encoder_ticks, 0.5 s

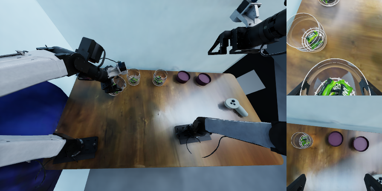R joints -13 76 98 -85 -5 -11, 269 -356 307, 48 -1 -88, -2 -100 1, 95. L joints -27 89 63 -39 24 48, 284 85 116, 14 -53 -83, -98 -17 -6, 81. Camera 6 7 520, 42 -11 -90, -12 -99 6
1898,2907,3163,1086,1986,1921,95,1737,3063,2761,1599,2325,2597,81

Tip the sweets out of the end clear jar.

1898,2907,3163,1086,1986,1921,95,1525,3184,2906,1358,2071,2891,60
